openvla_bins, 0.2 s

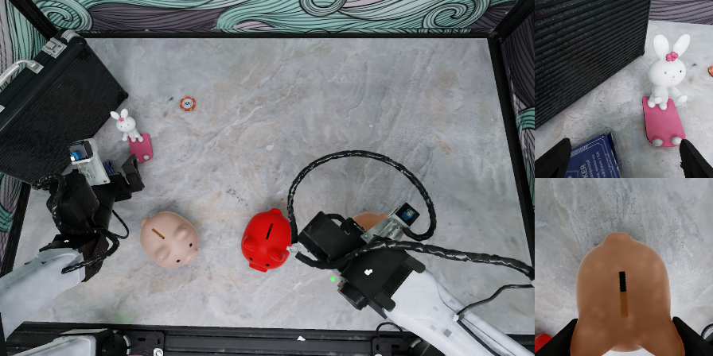R 184 133 644, 31 0 95, 70 68 -22, 81. L -343 -29 751, -17 -65 74, 98 -21 4, 98. Camera 758, -2 -29 -96

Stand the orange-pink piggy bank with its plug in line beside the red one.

128 128 128 128 128 128 120 128 128 128 128 128 128 255
